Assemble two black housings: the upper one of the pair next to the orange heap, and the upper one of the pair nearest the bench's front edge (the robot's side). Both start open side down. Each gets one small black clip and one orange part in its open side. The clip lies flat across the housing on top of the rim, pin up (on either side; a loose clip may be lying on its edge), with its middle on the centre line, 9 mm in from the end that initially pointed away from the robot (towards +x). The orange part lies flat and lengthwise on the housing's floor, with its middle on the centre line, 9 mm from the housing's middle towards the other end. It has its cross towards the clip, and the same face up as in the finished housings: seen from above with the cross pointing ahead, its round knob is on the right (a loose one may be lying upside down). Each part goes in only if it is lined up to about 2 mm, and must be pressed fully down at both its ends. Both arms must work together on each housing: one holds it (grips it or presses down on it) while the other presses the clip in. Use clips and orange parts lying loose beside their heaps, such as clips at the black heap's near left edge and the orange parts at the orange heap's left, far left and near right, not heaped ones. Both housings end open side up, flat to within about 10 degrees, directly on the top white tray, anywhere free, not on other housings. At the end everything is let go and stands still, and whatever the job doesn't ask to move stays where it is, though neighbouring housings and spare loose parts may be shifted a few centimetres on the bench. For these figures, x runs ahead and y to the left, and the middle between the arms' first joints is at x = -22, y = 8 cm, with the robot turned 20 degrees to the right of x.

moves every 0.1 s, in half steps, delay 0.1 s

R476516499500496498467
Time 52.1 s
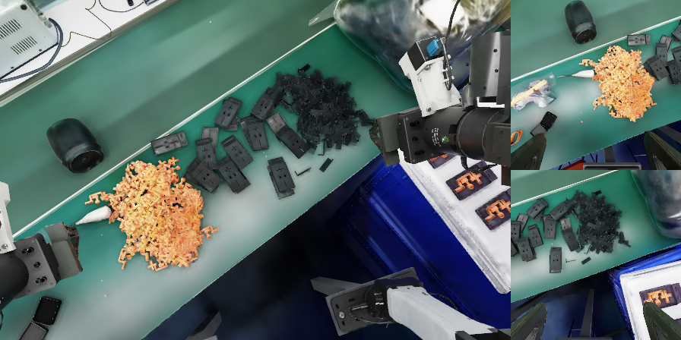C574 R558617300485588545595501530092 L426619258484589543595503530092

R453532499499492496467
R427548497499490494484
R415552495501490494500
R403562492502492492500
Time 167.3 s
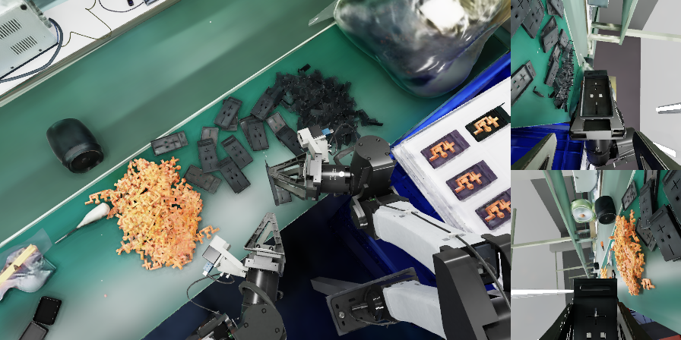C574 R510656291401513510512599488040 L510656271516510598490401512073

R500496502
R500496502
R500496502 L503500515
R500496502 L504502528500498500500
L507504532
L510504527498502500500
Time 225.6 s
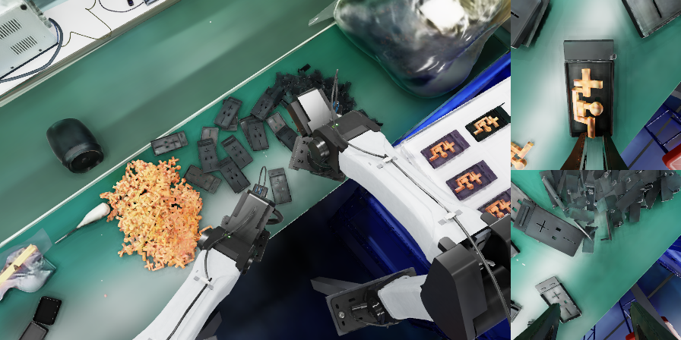C574 R535674303504599516596500472067 L498692268507597522594501465016

L503462507
L506466510507500497500
L507470512509500496500
L506476512509500496500
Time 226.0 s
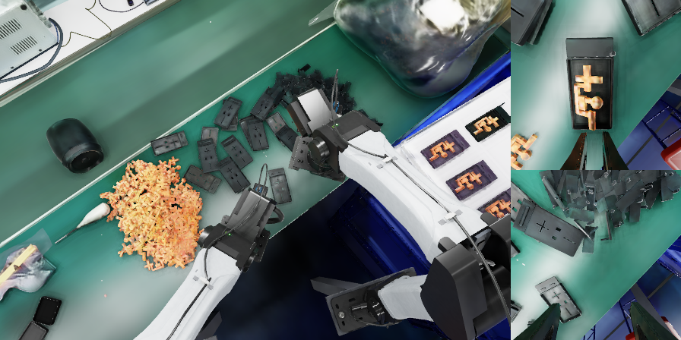C574 R535674303504599516596500472067 L497690268506598520594501465016

L504478509507500496500
L504478509507500496500
L504478509507500496500
L504482509507500497500
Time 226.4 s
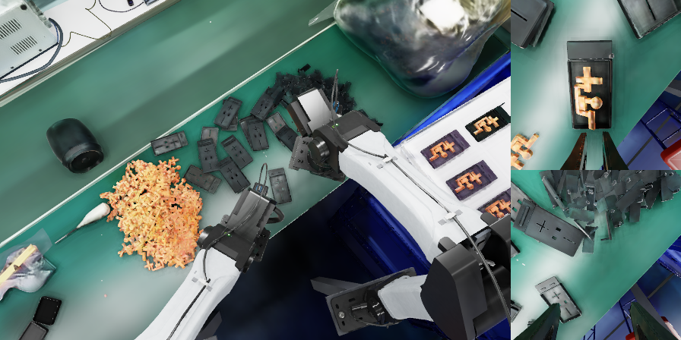C574 R535674303504599516596500472067 L498689268507597522594501465016

L503490507
L501496502
hold
hold
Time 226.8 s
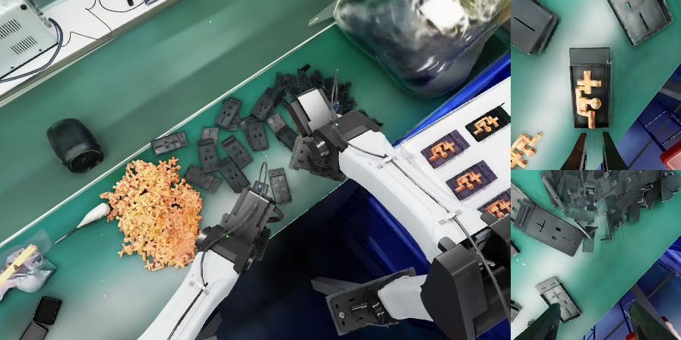C574 R535674303504599516596500472067 L498687269508597523594501465016

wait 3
L502502511491500502488
L503506523482500506488
L505516532475500509500
L500530527471500510505
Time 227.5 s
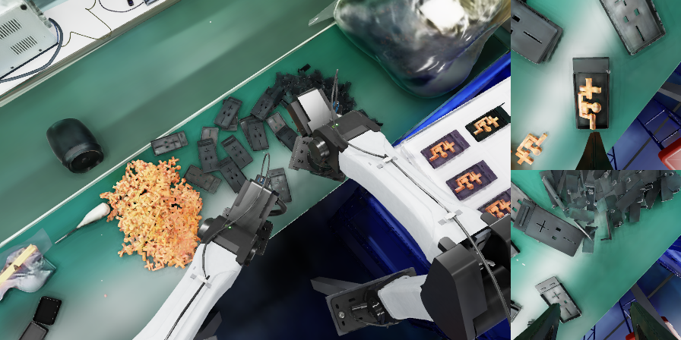C574 R535674302504599516596500472067 L499685272506598520594501465001

L499530514478500507505
L499524506487500503500
L497520495489500502500
L496526493489500502500
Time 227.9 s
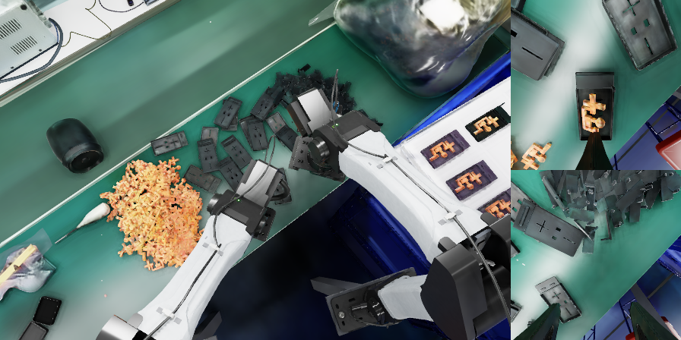C574 R535674302504599516596500472067 L499686275503599513594501466001

L496532493491500502500
L496536493491500502500
L496538491491500502500
L493542488491500504500
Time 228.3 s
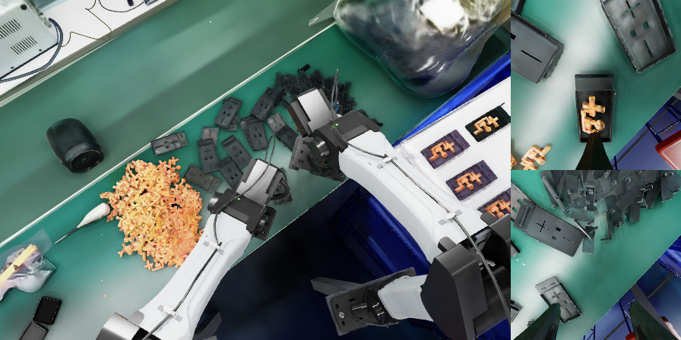C574 R535674302504599516596500472067 L500687276504599513594501465001

L491544486489500504500
L490548481489500504500
L488550479487500503500
L487552475487500505500
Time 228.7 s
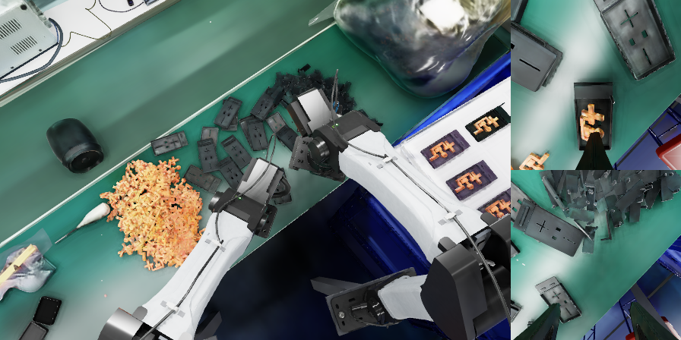C574 R535674302504599516596500472067 L500687278505599515594501465001

L484556472484500507500
L484552470484500507500
L484548470486500507500
L484544472487500505500
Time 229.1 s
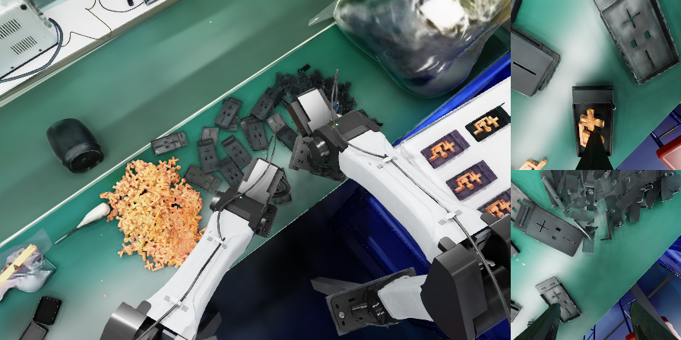C574 R535674302504599516596500472067 L501689278505599515594501465001

L484542472487500505500
L484542472487500505500
L486540472487500505500
L487534476488500506500
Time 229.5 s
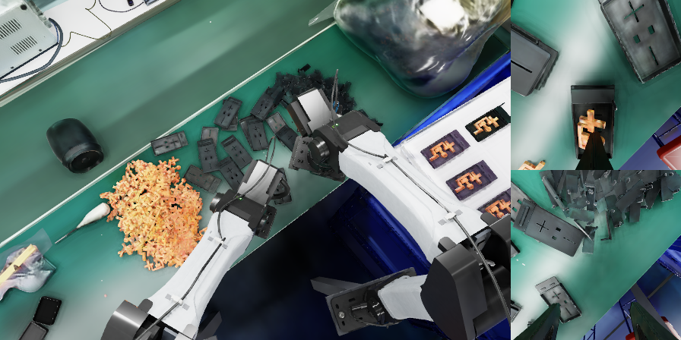C574 R535674302504599516596500472067 L500691277505599513594500465001

L490522483491500504500
L490520483493500504500
L490518483493500504500
L490518483493498504500
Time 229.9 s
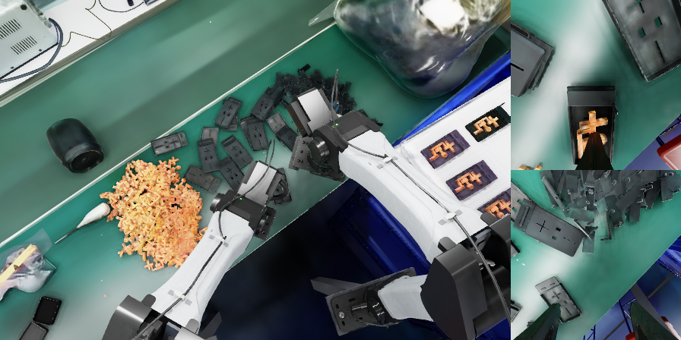C574 R535674302504599516596500472067 L500692277504599513594500465001

L495514487493500503500
L494512488493500503500
L494512488495500503500
L494512488495500503500
L494512488495500503500
L494512488495500503500
L494512488495500503500
L494512488495500503500
L494512488495500503500
L494512488495500503500
L494512488495500503500
L494514488495500503500
L494516488495500503500
L495516487493500503500
L495516487493500503500
L495516487493500503500
L494516488495500503500
L494516488495500503500
L495516487493500503500
L493516486493500504500
L495516487493500503500
L494516488495500503500
L494516488495500503500
L495516487493500503500
L493516486493500504500
L495516487493500503500
L497506493496500501500
L499498498498500500500
L499494498
L500490498
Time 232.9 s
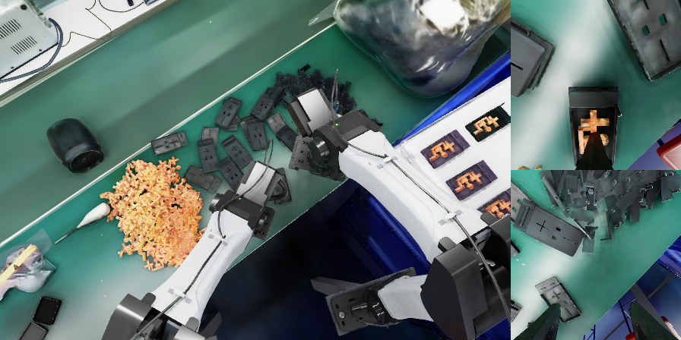C574 R535674302504599516596500472067 L500693276505599512594500465001

L499480498
L500470500
L497438495500500502500
L496406499502498500500
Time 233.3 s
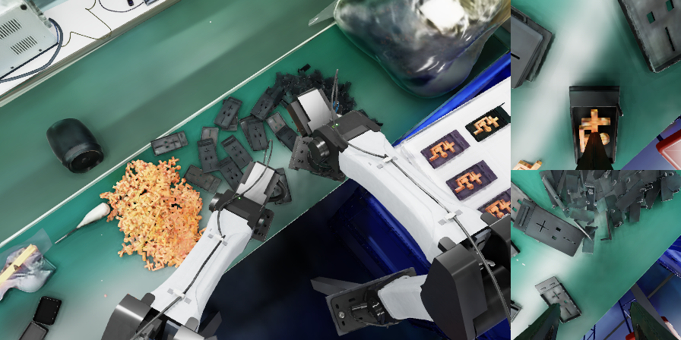C574 R535674302504599516596500472067 L498693273502600507594500466001

L467392501513488495540
L442382511531478489540
L409392493533470489540
L393416467526468494533
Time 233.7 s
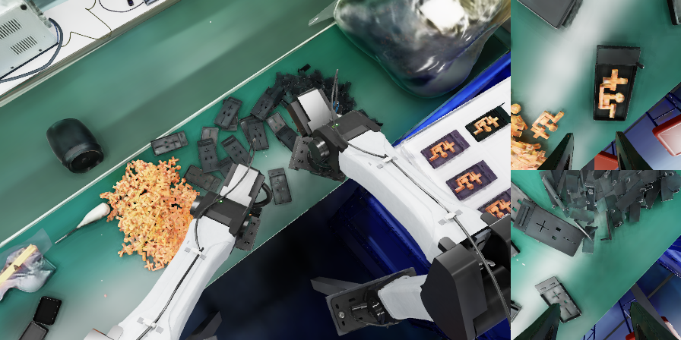C574 R535674302504599516596500472067 L488683267500600504596501473046

R481504485 L389432458521470497521
R461508473 L388434460521470499505
R441514454500504498500 L400438469523476499500
R431518443500508498500 L413442476523480499500
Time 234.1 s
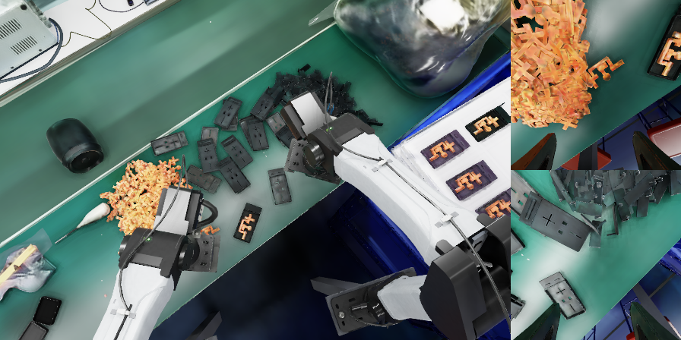C574 R531674300504599516596501474067 L468676256500600506600501493073

R424524431499512498500 L430450484520486501500
R416528427499516496500 L439454488518490500500
R413534424499518496500 L465462500516496502500
R412536428499520496500 L488466509516502502500
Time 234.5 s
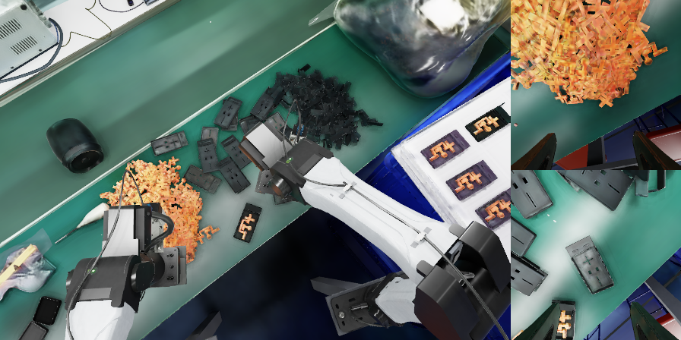C574 R516676289503599516597502475067 L455672250498600509600501506073

R423526443503520497500 L501470515516504500500
R427516459504518499500 L501470515516504500500
R440512468504518499500 L501470515516502500500
R445512473504514499500 L501470515516502500500
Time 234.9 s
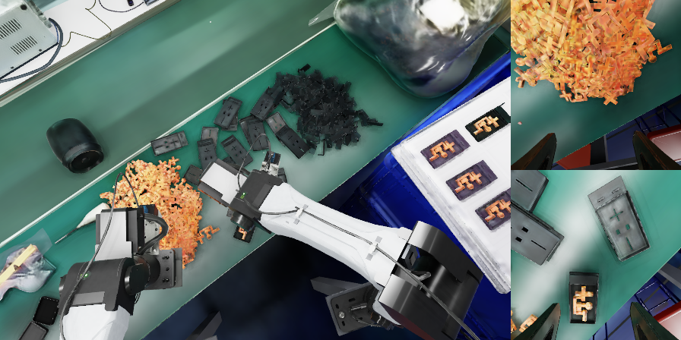C574 R503680278504599514596500471067 L454672250499599510600501504073

R464510486504512499500 L501476515512500501500
R482508496505510497500 L501482513508500500500
R493504504505508497500 L499488512
R494504507505504497500 L499488512
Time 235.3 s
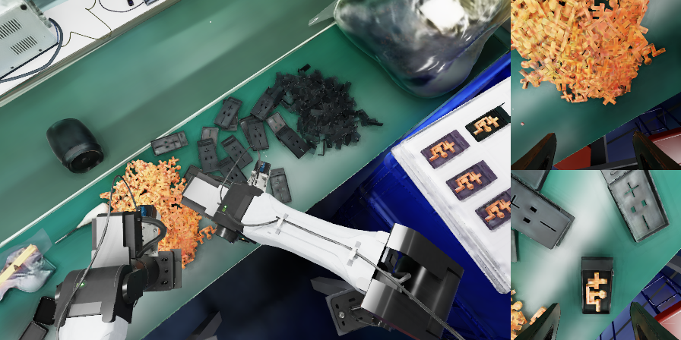C574 R498681274505599514594500466067 L454670250499599513600501504073

R493506504 L499488512
R495506505 L500488510
R495504503 L501492506
R497502503 L499496504
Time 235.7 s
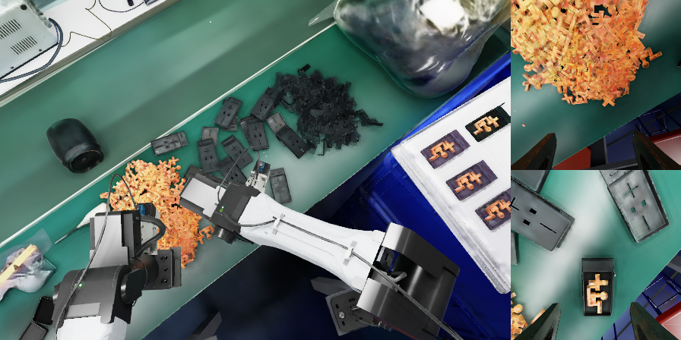C574 R497682275506599515594500465067 L454669251499599515600501504073

hold
hold
hold
hold
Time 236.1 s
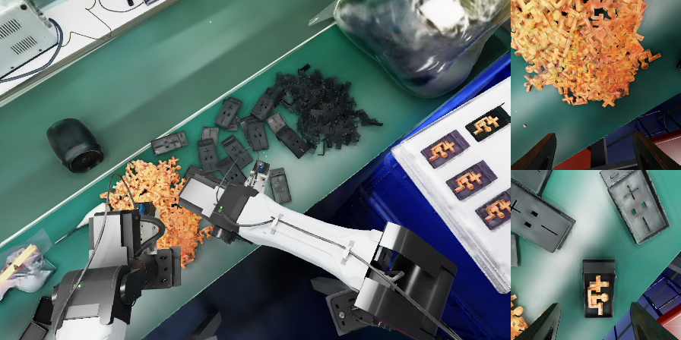C574 R497682275506598516594500465067 L454668252499599516600501504073

R497506493
R499510487
R502514484
R505514489
R509518488
R512522484
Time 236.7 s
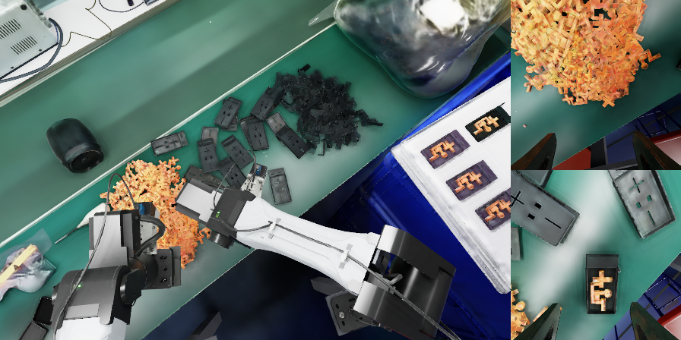C574 R496682274505598517594501466067 L454668252499599516600501504073

R513526480
R515526479497502495500
R516522485497502495500
R517520490497502495500
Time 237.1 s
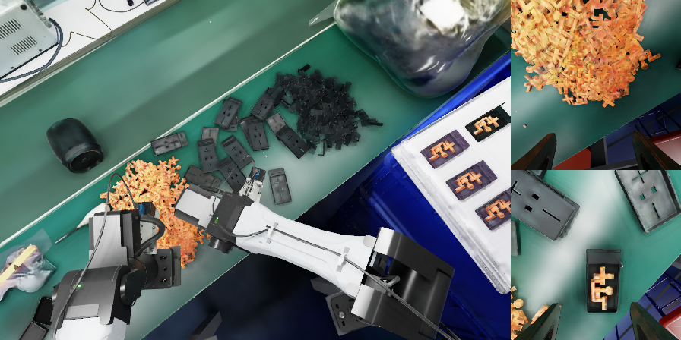C574 R495683272505598517594501465067 L454668252499599516600501504073

R516518491
R516516491
R516516491
R516516491
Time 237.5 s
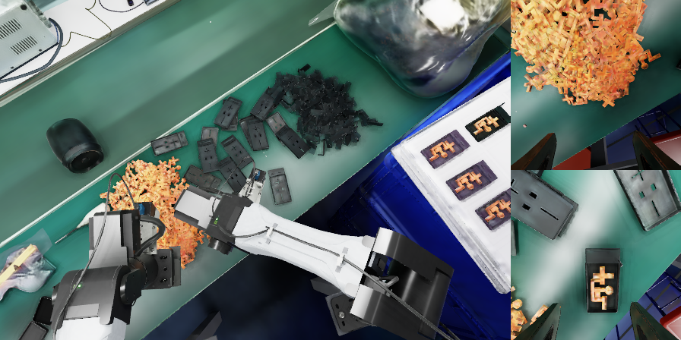C574 R495684272505598517594501465067 L454668252499599516600501504073

R512512494
R507508497
R504504499
hold
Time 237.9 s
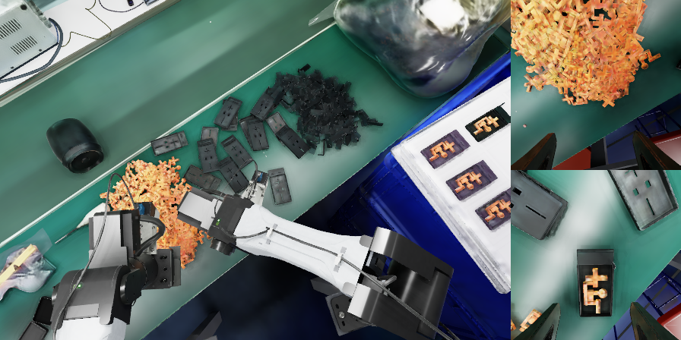C574 R497685271507598516594499465067 L454668252499599516600501504073

hold
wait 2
R500512502
R499524504
R501530504
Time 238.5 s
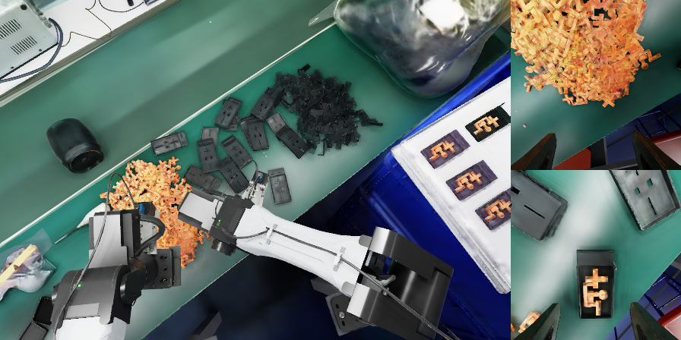C574 R496686271506598516594500465067 L454668252499599516600501504073

R503522503
R503516503
R501514504
R503518503
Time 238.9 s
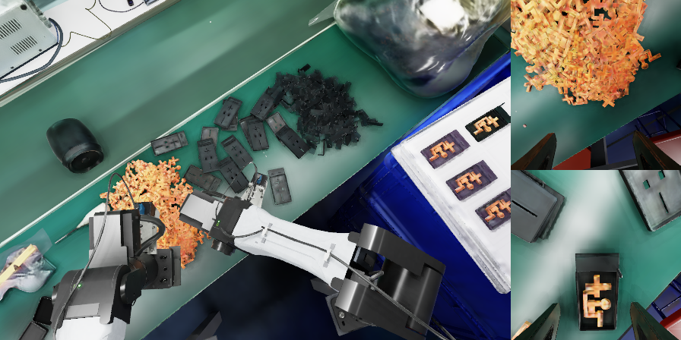C574 R496690271506598516594500465067 L454668252499599516600501504073

R505516503
R505514503
R503516505
R505514505
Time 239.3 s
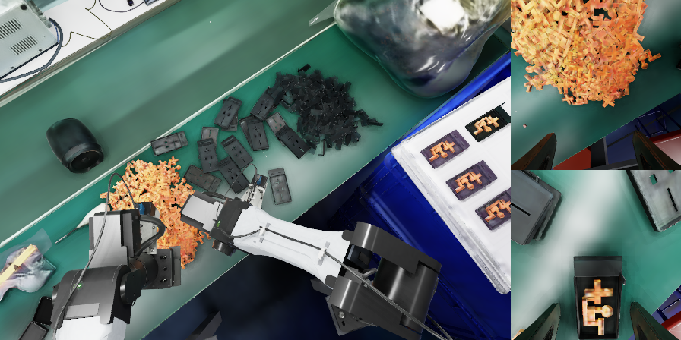C574 R496692271506598516594500465067 L454668252499599516600501504073

R505510503
R507506504
R507506504
R507506504
R507506504
R507506504
R507506504
R507506504
R507506504
R507506504
R507506504
R507506504
R507506504
R507506504499500498465
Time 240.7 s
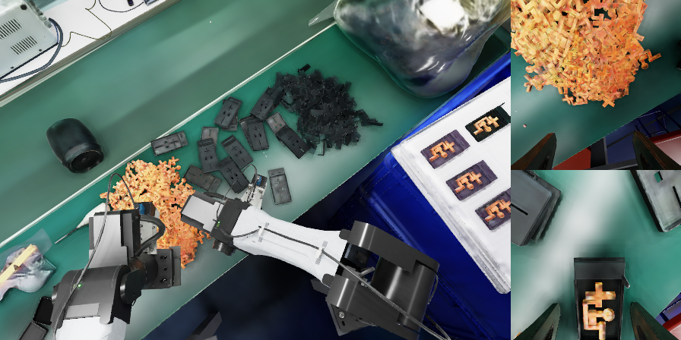C574 R496693271506598516594500465067 L454668252499599516600501504073

R505506503499500498465
R508506502499500498483
R508506502499500498493
R508506502499500498493
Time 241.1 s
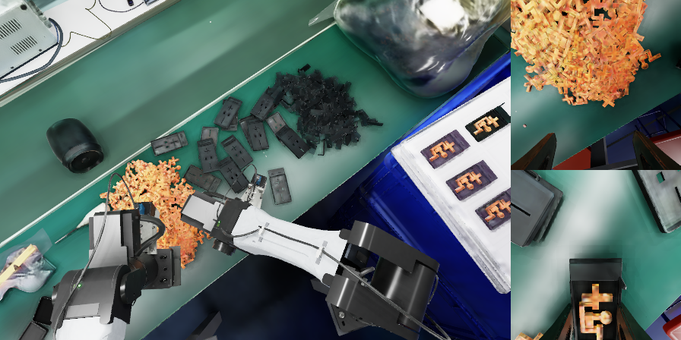C574 R496693271506598517594501465040 L454668252499599516600501504073

R508506502499500498493
R508506502
R508506502
R508506502
R508506502
R508506502
R508506502
R508506502
R508506502
R508506502
R508506502
R508506502
R508506502
R508506502
R508502502
R508498502
R508490502
R506484501
R503456503
R503430503
R509392514505504505490
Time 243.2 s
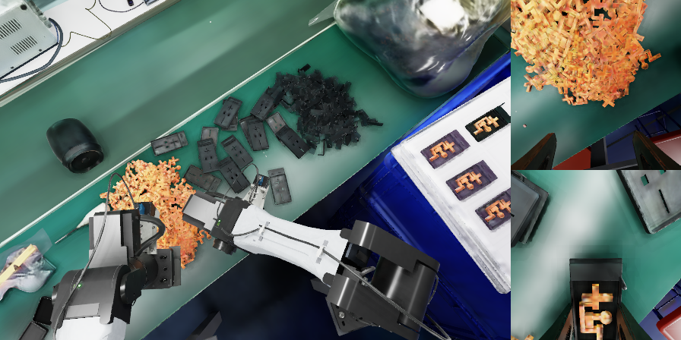C574 R499692270511598514594495465040 L454668252499599516600501504073

R517358524514508511490
R539344536520512513490
R558348540526512512490
R575358542527514506490
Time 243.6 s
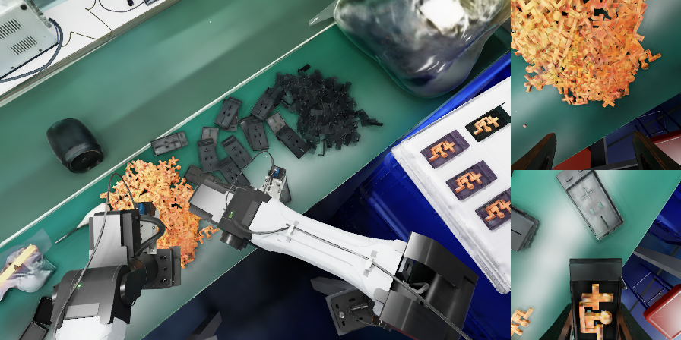C574 R508675271515598514592492461040 L454668252499599516600501504073

R583360542528514504490
R584362544528514502490
R587360543530512503490
R593364542531512501490
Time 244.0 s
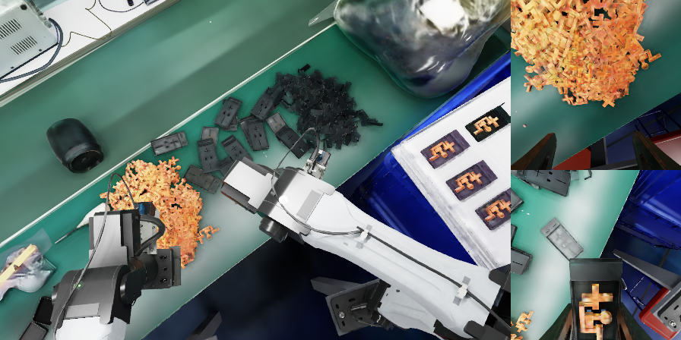C574 R524657276519596521587493451040 L454668252499599516600501504073

R599370541529512500490
R613394543524514501490
R628416542520514501490
R639444536515512499490
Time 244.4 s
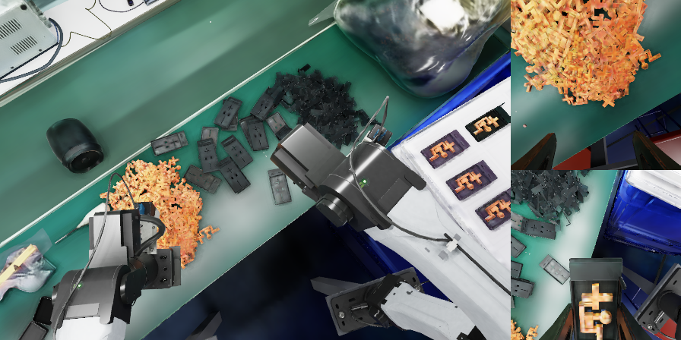C574 R542641282523593527580497440040 L454668252499599516600501504073

R645460531510510500490
R646476527506508499490
R641490522500504498490
R633496520496500499490
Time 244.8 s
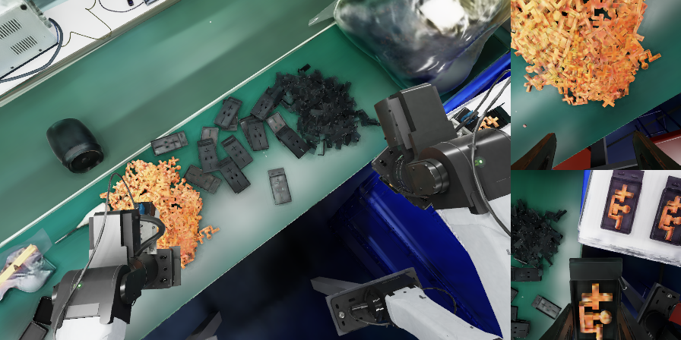C574 R569636289528592527568501427040 L454668252499599516600501504073

R631496520496500501490
R628496523497500503490
R626494531499500504490
R624486539503500505490
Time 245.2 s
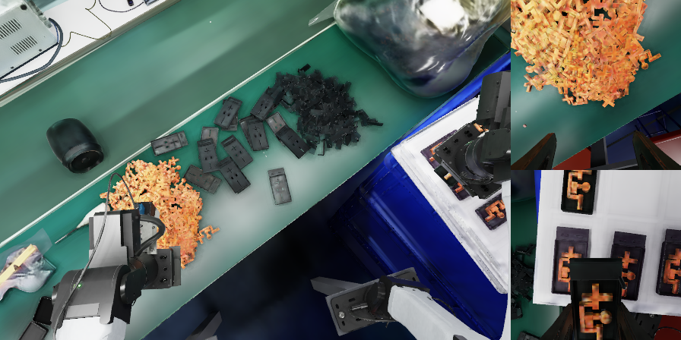C574 R595639291531593520559497419040 L454668252499599516600501504073

R624480543505502505490
R606492539502502511490
R590504537498502518490
R567508532499500520490
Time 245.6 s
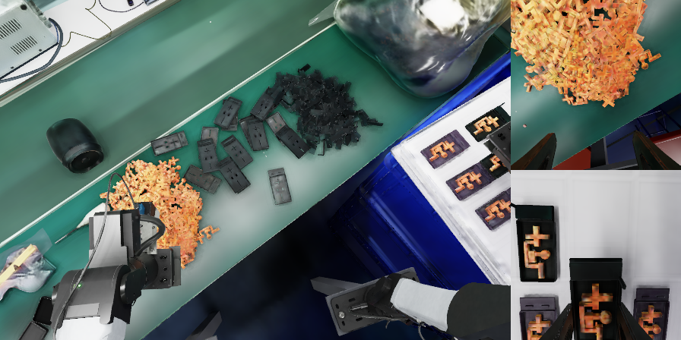C574 R617641296528595512552496415040 L454668252499599516600501504073

R549506528499498520490
R535500525502498517490
R531494526503500513490
R516488520506498510490
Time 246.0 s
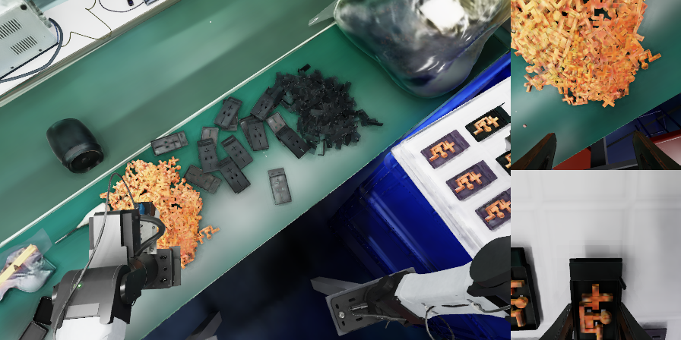C574 R627647298517598505550496413040 L454668252499599516600501504073

R506480518509498504490
R499474514510498500490
R499472514511498498490
R499474512508498500490
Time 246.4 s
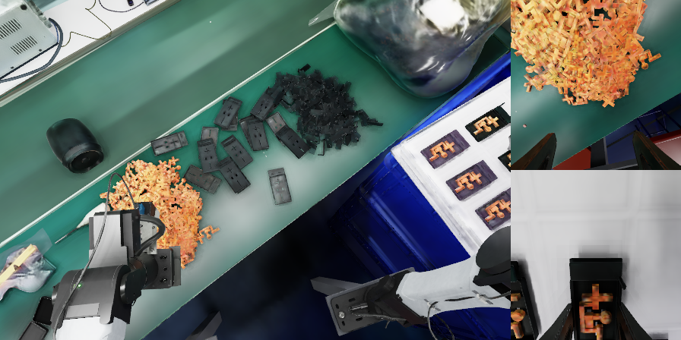C574 R628648299514599504550496413040 L454668252499599516600501504073

R499474512508498500490
R500480510508498500490
R499492506
R498494501
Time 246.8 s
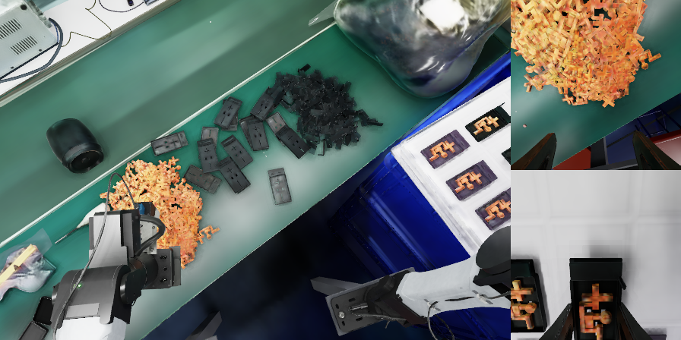C574 R628646300514599507551499414040 L454668252499599516600501504073

R500496500
R502496500
R502496500
R500496500
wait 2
R500504498
R500512498
R500518498
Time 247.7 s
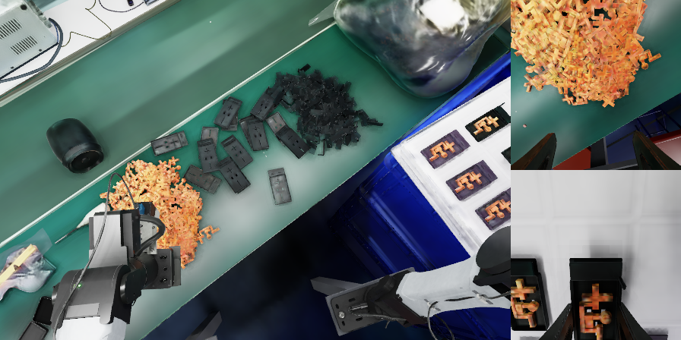C574 R628645300514599508551500414040 L454668252499599516600501504073

R497524495
R494522492
R494520492
R494522492
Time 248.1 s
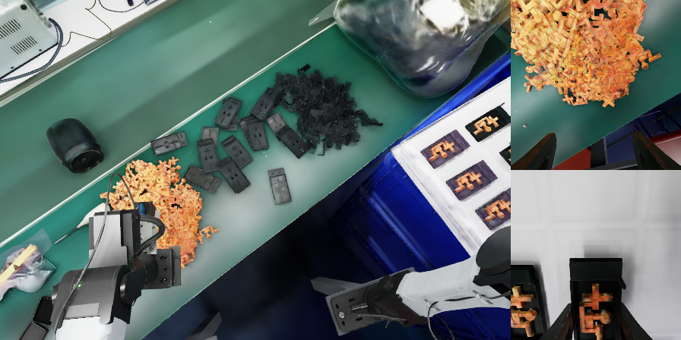C574 R629647301514599509551500414040 L454668252499599516600501504073

R494520490
R494514490
R494506492
R494506492
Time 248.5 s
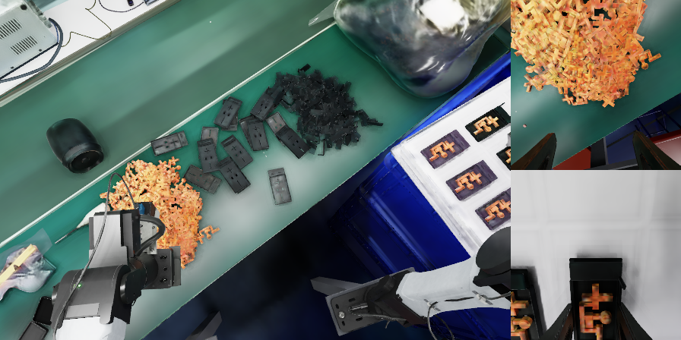C574 R629649301514599508551500414040 L454668252499599516600501504073

R494506492
R494506492
R496506493
R497506495
R499506498
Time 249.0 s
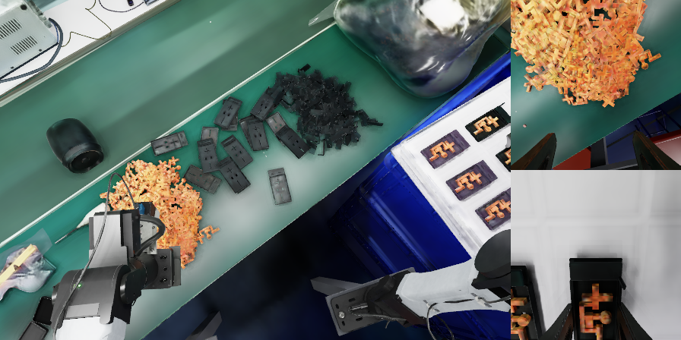C574 R628649300514599509551500414040 L454668252499599516600501504073

R499506498
R499506498
R499506498
R499506498
R499506498
R499506498
R499506498
R499506498
R499506498
R499500498498500500490
R499494498500500498490
R499494498500500498514
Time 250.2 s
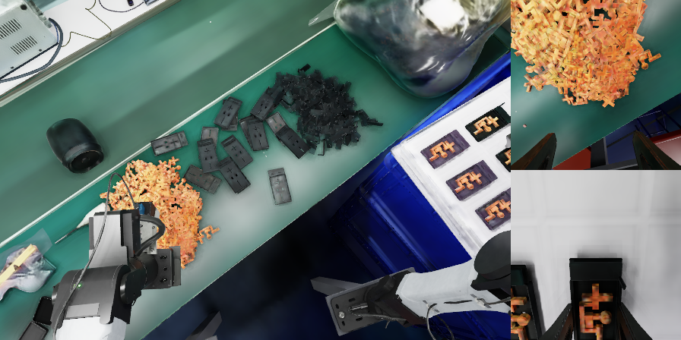C574 R628649300514599509551501414040 L454668252499599516600501504073

R498494500500500500514
R498494501502500500510
R501494502
R501494502
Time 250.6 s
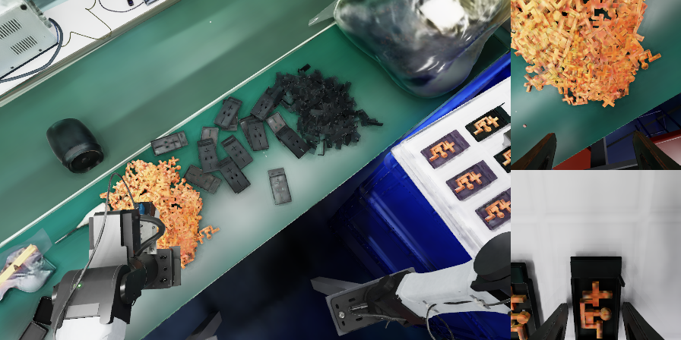C574 R628649300514599509551501414053 L454668252499599516600501504073

R500494500
R502488500
R502484500
R503468503506500491500
R507452506510500482500
R506436508516500473500
R509422504522502466500
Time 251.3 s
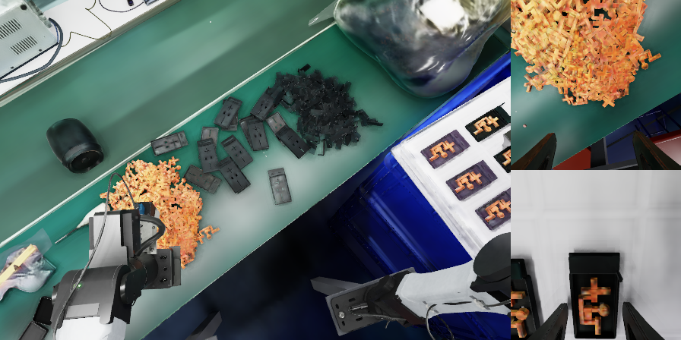C574 R627648299515598510551501414053 L454668252499599516600501504073

R507426506521502464500
R505438503518502467500
R505460503511502478500
R504474501505502487500
